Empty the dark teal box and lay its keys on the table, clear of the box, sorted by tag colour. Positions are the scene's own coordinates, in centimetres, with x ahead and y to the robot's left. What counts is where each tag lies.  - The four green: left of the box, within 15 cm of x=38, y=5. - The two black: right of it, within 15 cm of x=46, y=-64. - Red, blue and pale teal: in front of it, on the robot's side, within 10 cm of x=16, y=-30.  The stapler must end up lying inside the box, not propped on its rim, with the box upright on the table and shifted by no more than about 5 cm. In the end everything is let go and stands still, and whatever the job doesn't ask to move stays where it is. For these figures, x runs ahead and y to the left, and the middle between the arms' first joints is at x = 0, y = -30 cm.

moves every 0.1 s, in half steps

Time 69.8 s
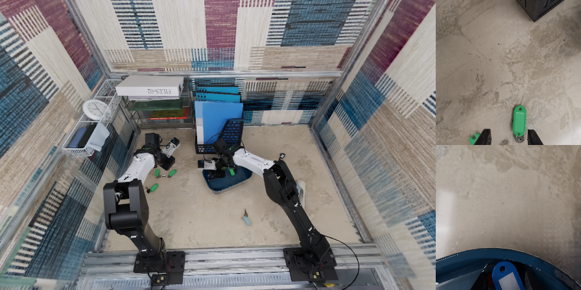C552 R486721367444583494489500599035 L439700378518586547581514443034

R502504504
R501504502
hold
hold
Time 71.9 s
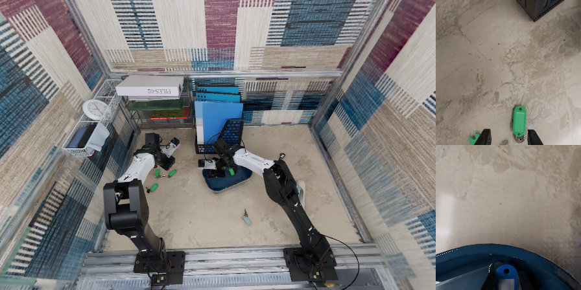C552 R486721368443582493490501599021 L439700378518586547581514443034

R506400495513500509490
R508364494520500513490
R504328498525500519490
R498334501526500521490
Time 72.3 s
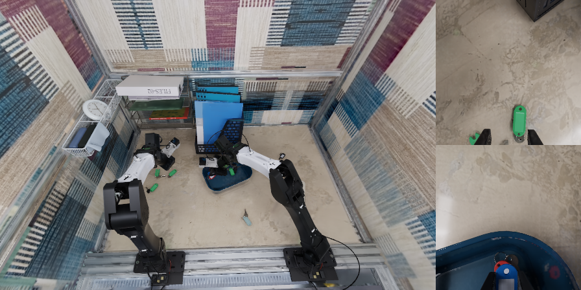C552 R487710367440580498490496599021 L439700378518586547581514443034

R497362499522500518490
R501412497513500512490
R499446498508500507490
R499456498507500505490
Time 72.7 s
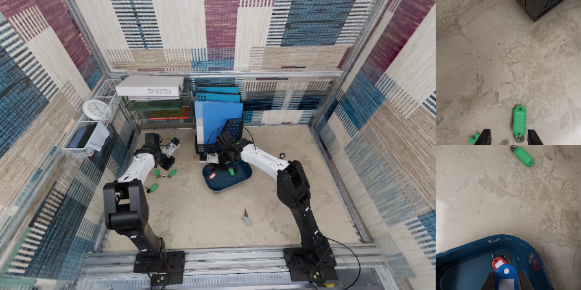C552 R487701367437578501490490599021 L439700378518586547581514443034

R499456498507500505490
R499456498507500505490
R499456498505500506490
R499456498505500506490
R499460498505500506490
R499472498
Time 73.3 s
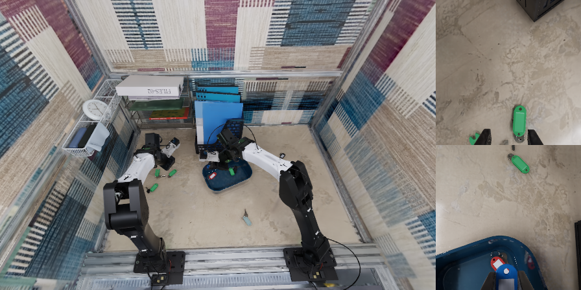C552 R487696367436576504491487599021 L439700378518586547581514443034

R499490498
R499506498
R499510498
R499510498
R499510498
R497510499
R497508499
R498508501
R498508501
R498508501
R502508490498506501490
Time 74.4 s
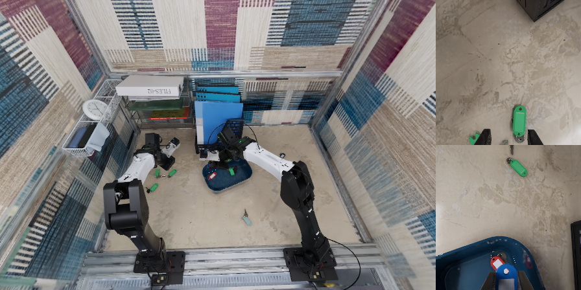C552 R487695367435576504491487599020 L439700378518586547581514443034

R509506482496512502490
R523502457492532506490 L514498497499494498500
R530470445496550515490 L528496497498490496500
R530442431502568521490 L564492495497476490500
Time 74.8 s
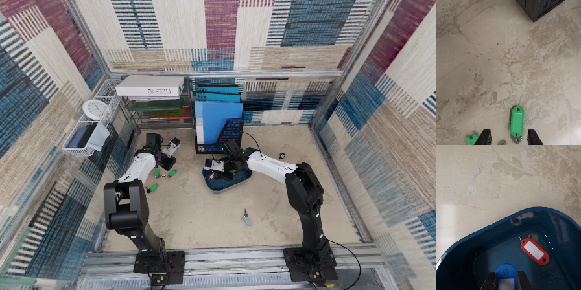C552 R495705355439579503506500600020 L441701378518587546582513445034

R524426436507580528490 L599486493497466486500
R525432443505590529490 L632482492498452483500
R533446445501596529490 L640472495499442480500
R539454449498600528490 L640468499503432479500
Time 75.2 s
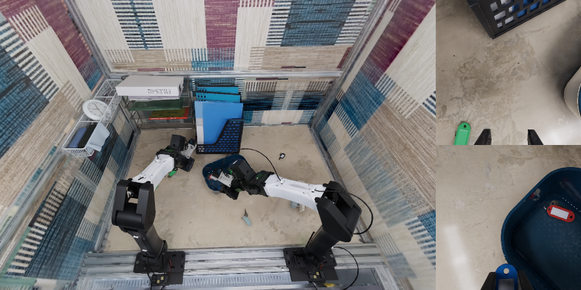C552 R502701337440576523541505591020 L465702374517588543590504456034

R546458448496604529490 L637468505503428479500
R547474447496604524490 L636470512504426478500
R552492447496606518490 L635486511501426479500
R547532470495590503490 L632502501496426479500
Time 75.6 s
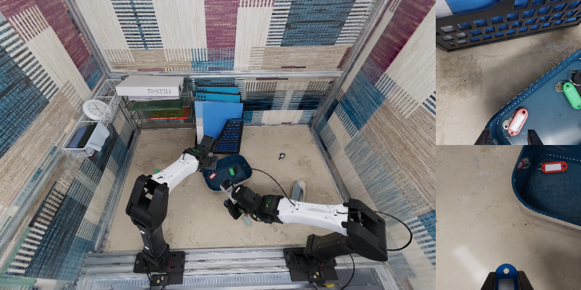C552 R507701323447575539570512570020 L488699374515587548597495477034

R547564487495576489490 L631506499495428480500
R541588511496554475490 L620508498496432482500
R535604516496536466490 L608508497497436486500
R524584517501522470490 L570506496497448490500
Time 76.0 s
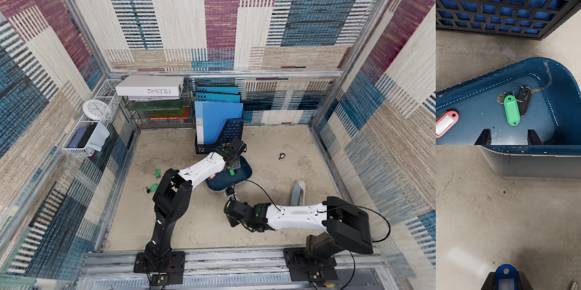C552 R513717318470584545588506547020 L516702373511587548599484506034

R511550517505514479490 L541504497497458495500
R496510520509508491490 L505500497498470501500
R496498515509506496490 L492496502500478504500
R501496511507504496490 L484496504501486506500
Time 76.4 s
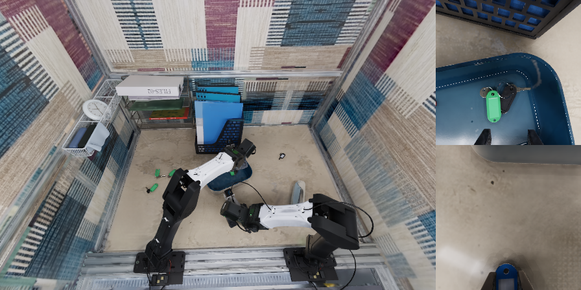C552 R513721320476586545589502545020 L521702373507588547597482519034

R503496510507504496490 L485498505503490505500
R503496510507504496490 L489498505503492505500
R503496510507504496490 L489498505503494505500
R503496510507504496490 L491498504502496504500
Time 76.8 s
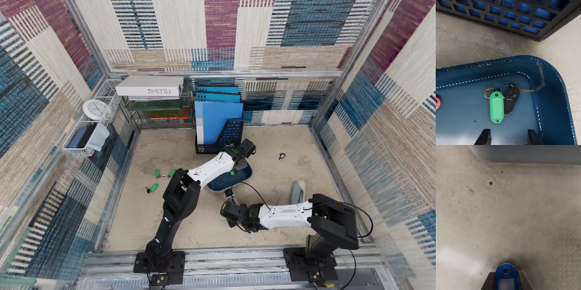C552 R513721320476585546590501544020 L519702373505588548596483521034

R502496508505502497490 L495498503
R501496506 L497498504
R498496505
R497496504
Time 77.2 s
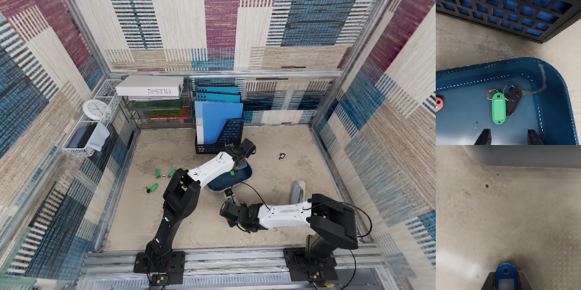C552 R514721321478585548590499543020 L519702373504587548596484522034

hold
hold
hold
hold
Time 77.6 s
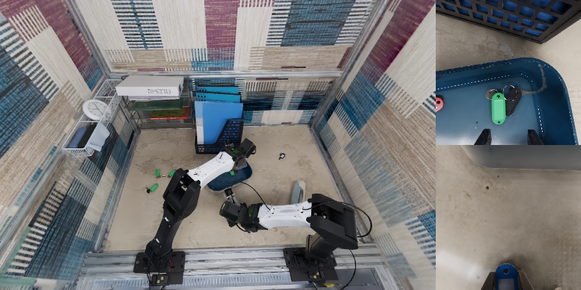C552 R513721321478585548590499543020 L519702373504587548596484522034

hold
hold
R500494500500500500516 L501510502504496503500
R500488500500500500516 L502520504508494503500
R500466500504500507514 L498552496506492508500
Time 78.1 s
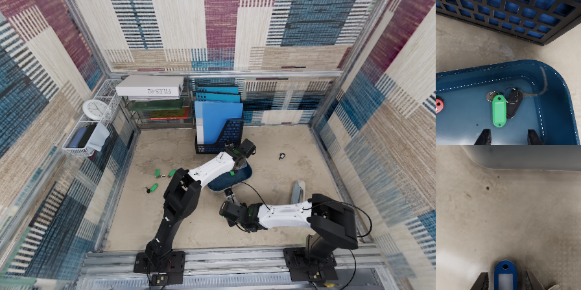C552 R513721321478585548590499543035 L519703374502587550596484523034

R500444500505500515500 L496582484504492513500
R498406501512500528500 L498594479499494516500
R500378500514500538500 L498590483496496515500
R505396497512500532500 L500564491498496510500
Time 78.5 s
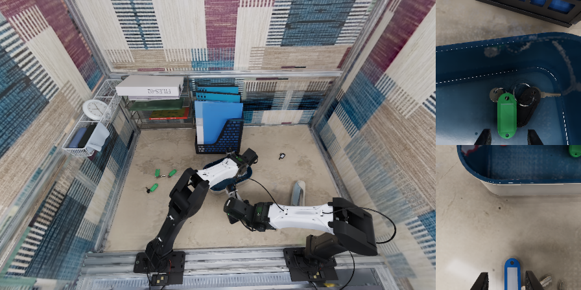C552 R512706322466578553590510543035 L518717371494588548596492525034

R507426496509500522500 L496546497499496507500
R510472493504500509500 L498532496
R512496492 L498526496499498503500
R512502492 L500520496499500503500
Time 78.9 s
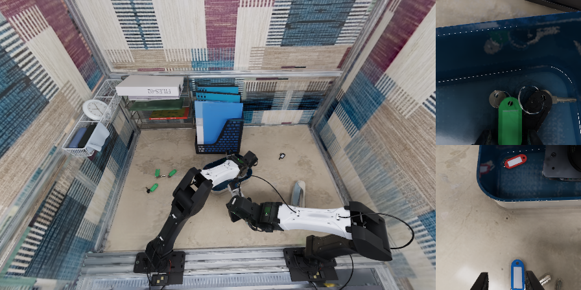C552 R512700322461574555589514544035 L518721371492588547596495526034

R509500496 L500518496
R509498496 L500514496
R509498496 L500512496
R505496497 L499510494
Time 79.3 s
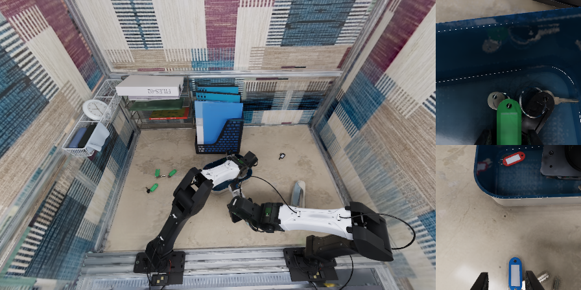C552 R512700321462574555589514544035 L518722372492588547596495526034

R502494499 L499510494
L497510495
L497510495
L497510495
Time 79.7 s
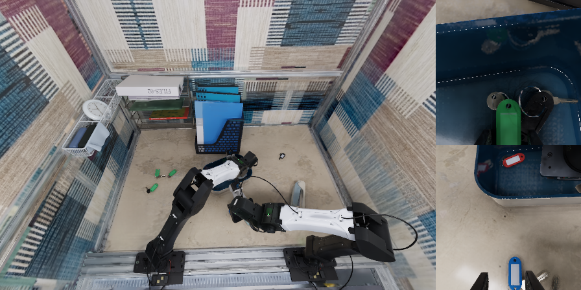C552 R513700321461574555589514544035 L518722372492588547596494526034

L496510493
L496510493
L496510493
L496510493
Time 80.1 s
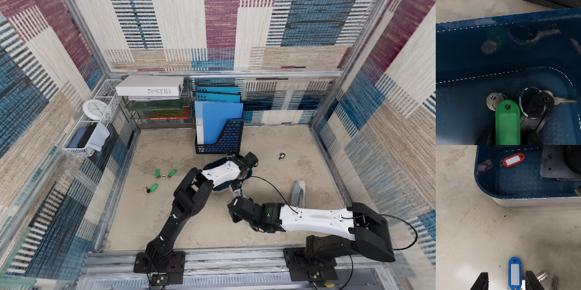C552 R513700321461574555589514544035 L518722372491587549596495526034

L496510493
L496508493
L496506493
L496504493
L496504493495500503466
L496504493495500503466
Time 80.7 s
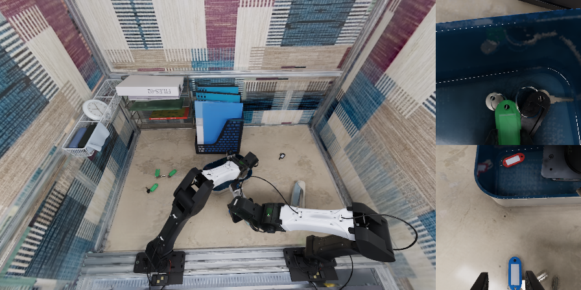C552 R513700321461574555589514544035 L519722372492587549596494526021

L495504494495500503480
L495504494495500503480
L495504494495500503480
L497490495497500499490
L497476495499500498490
L497436495504500491490
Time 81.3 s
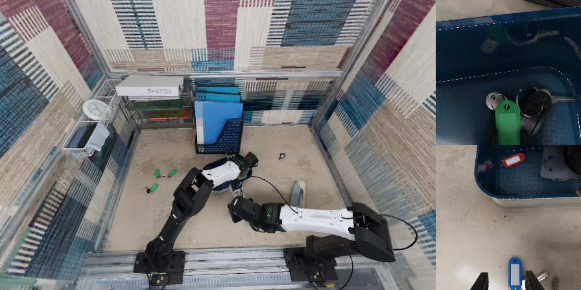C552 R513700321461574555589514544035 L518722372492587548596494526021

L498398496511500486490
L499360498519500479490
L511322513528500470490
L517328521531500469490
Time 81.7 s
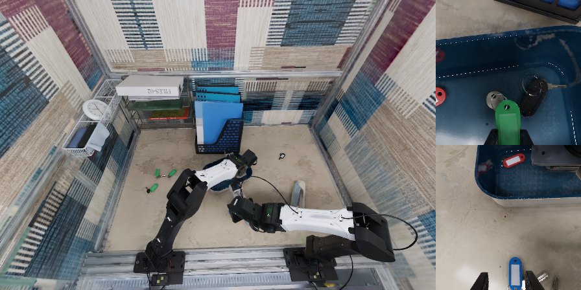C552 R513700321461574555589514544035 L516711369495587549596491526021

L517356521529498472490
L513402518521498480490
L512432514517498485490
L512438514516500487490
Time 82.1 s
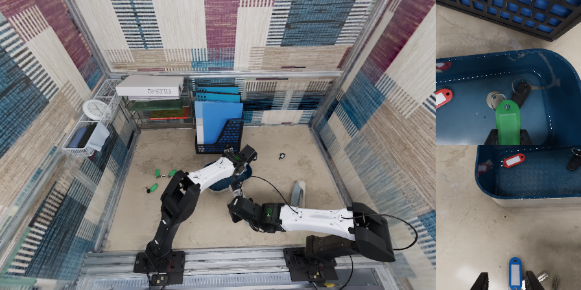C552 R513700321461573555589514544035 L517704369499585553596486526021

L513438516516500487490
L513438516516500487490
L513438516516500487490
L513440516516500487490
L512450514514500488490
L509468513510500493490
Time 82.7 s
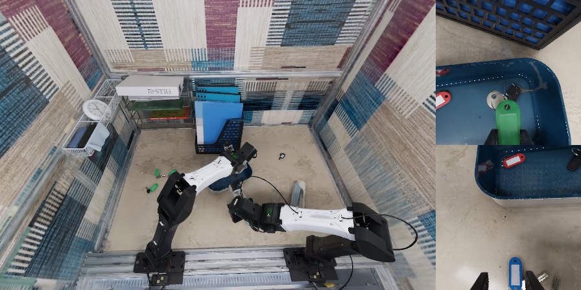C552 R513700321461573555589514544035 L518697371503582557595479525021

L504488509
L503502505
L502502504
L502504504
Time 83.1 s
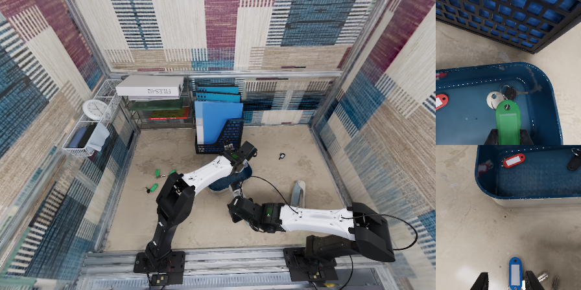C552 R513700321461573555589514544035 L519695371504581559594477525021

L501506502
L500508500
L500510500
L500510500
L499510498
L499510498
L499510498
L499508498
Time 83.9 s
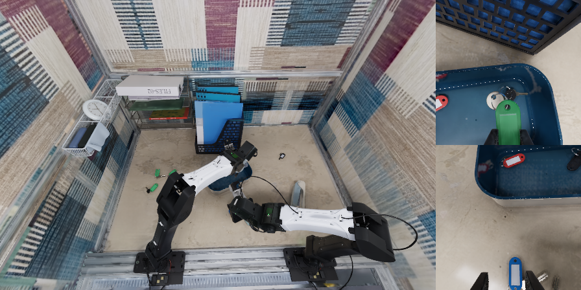C552 R513700321461573555589514544035 L519695372504581559594478524021

L499506498
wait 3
L487502496
L471502492501498502490
L432502485504498503490
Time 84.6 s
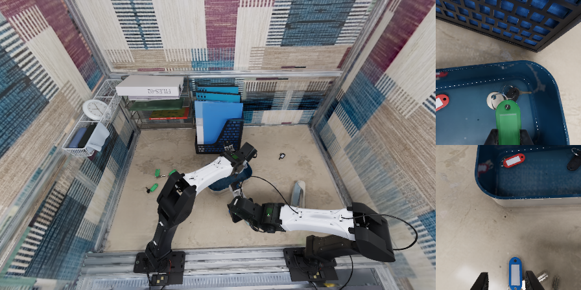C552 R513700321461573555589514544035 L517699370502582557595481524021

L397490478508498503490
L368466477515498499490
L354450486522496496490
L351454488523498497490
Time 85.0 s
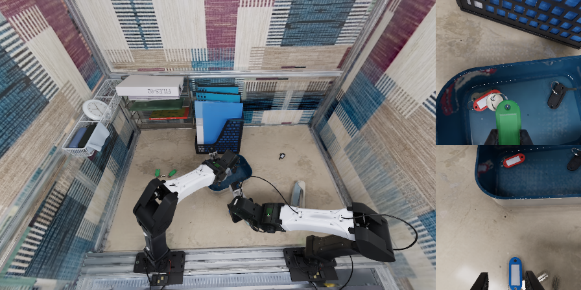C552 R513700321461573555589514544035 L496700363498581559595484525021

L353466484522500500490
L355474483521502503490
L356478480519504502490
L362480480518506500490
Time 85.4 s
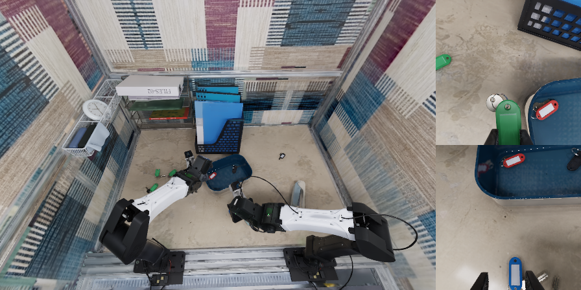C552 R513700321461573555589514544035 L469698359492577564595486528021

L366484478516508501490
L379502478510510502490
L388520478504512503490
L412550481491514500490
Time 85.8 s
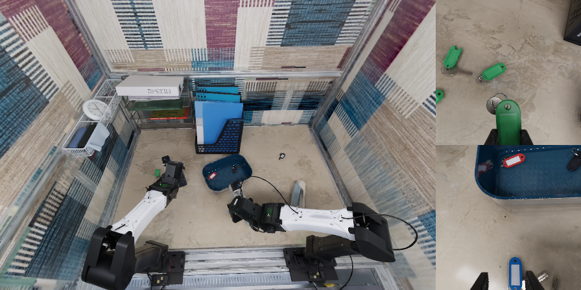C552 R513700321461573555589514544035 L445700354488575565595489530021

L431570483482514500490
L464584491474516497490
L486596494470514497490
L501582497473512496490
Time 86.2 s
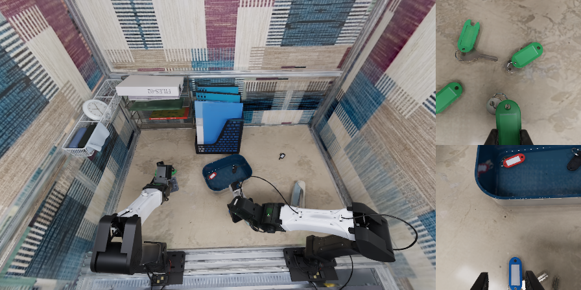C552 R513700321461573555589514544035 L437715351488586550596497529020

L504556500481508494490
L504520509496504493490
L504496516505502493490
R503498514497504499500 L504486518508502494490
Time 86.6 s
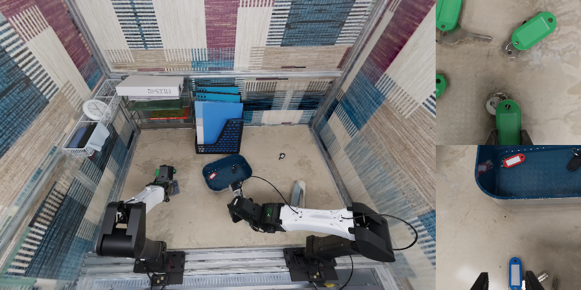C552 R513700321461573555589514544035 L437722349489589544596499526020

R505496529495510498500 L504486516508502494490
R510492569487524497500 L503486514508500494490
R514488605479538495500 L504488512507500492490
R521498635473548491500 L503490510506500495490
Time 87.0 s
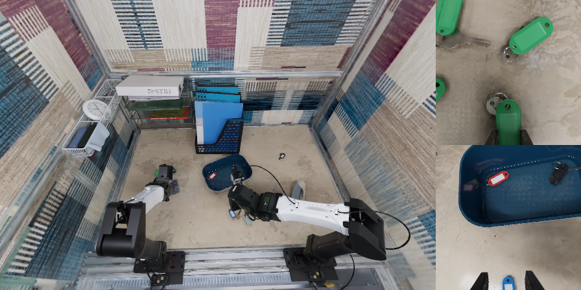C552 R514696334468575558594517530035 L437721350491589545596497526020

R528510640468552489500 L502490508504500496490
R534526640464554487500 L503490505
R538536638462554488500 L500492504
R536544625462550488500 L501494502
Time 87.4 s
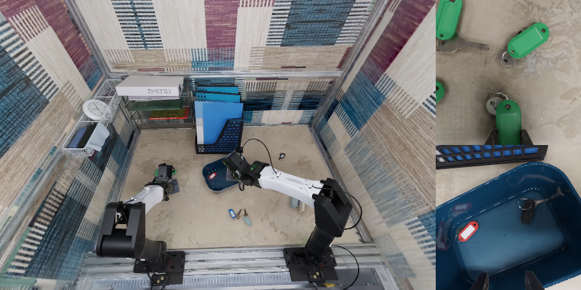C552 R517695362487582556599517499035 L437721351492588546596496526020

R538550611462546488500
R534548572468534489500
R528544542472524489500
R524538504478514491500
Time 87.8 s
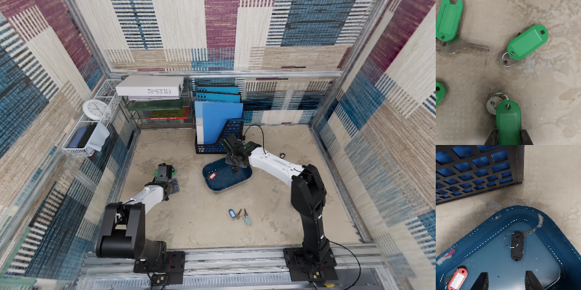C552 R521699377498587549597514479035 L437720351492588546596495526020

R513530491483506493500
R511528486486502494500
R508526489487502496500
R505524493488502495500
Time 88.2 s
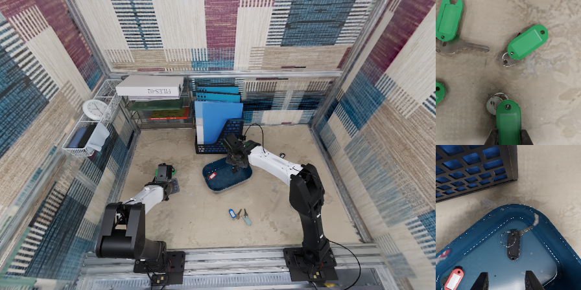C552 R522699377500589546597512478035 L437720351492588546596495526020

R504524494489502496500
R502522495491502496500
R504516494494500496500
R503508496
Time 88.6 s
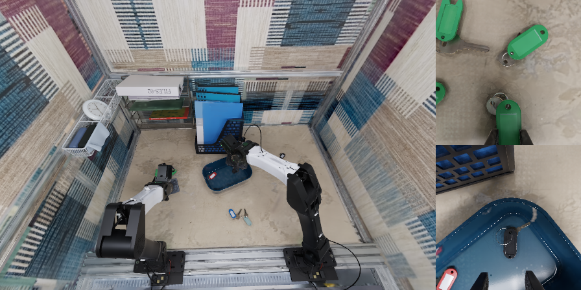C552 R522702376502590543597509477035 L437720351492588546596495526020

hold
hold
hold
R499510503498504501500 L500494500500500500515
R499522503497508499500 L500488500500500500515
